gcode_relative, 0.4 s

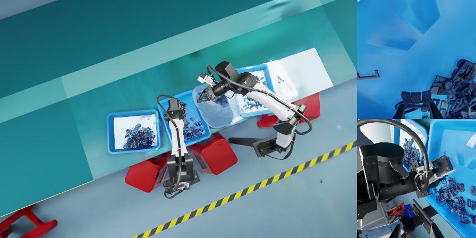R 399 62 228, -8 85 -53, 3 -53 -85, 30. L 352 210 44, -5 -3 -100, -70 -71 5, 24. Camera 278 230 971, 10 -4 -99, -36 -93 0

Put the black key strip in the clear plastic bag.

T1 G91 G1 X0.0 Y-0.1 Z-0.3 A0.0 B0.0 C0.0 S29.9
T2 G91 G1 X11.0 Y-1.7 Z44.4 A-14.8 B-10.0 C-17.2 S9.5
